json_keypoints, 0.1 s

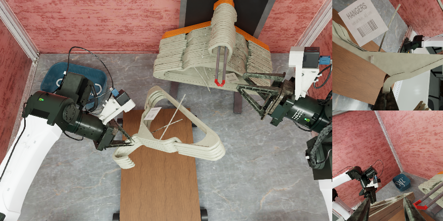R 297 -162 466, 51 86 1, 78 -45 -43, 50. L 243 98 269, -12 -78 -61, -67 -39 63, 4. Camera 10 7 913, 45 -1 -89, -1 -100 1
{"right": {"points": [236.1, -265.5, 464.4, 269.6, -146.2, 481.1, 324.5, -178.1, 451.2]}, "left": {"points": [256.8, 191.7, 342.7, 234.7, 92.9, 277.2, 251.2, 102.4, 261.8]}}

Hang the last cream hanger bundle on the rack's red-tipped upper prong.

{"right": {"points": [236.1, -265.5, 464.2, 270.0, -146.4, 480.7, 324.2, -177.9, 451.1]}, "left": {"points": [238.2, 188.0, 392.4, 218.3, 78.6, 346.1, 228.3, 85.3, 330.2]}}
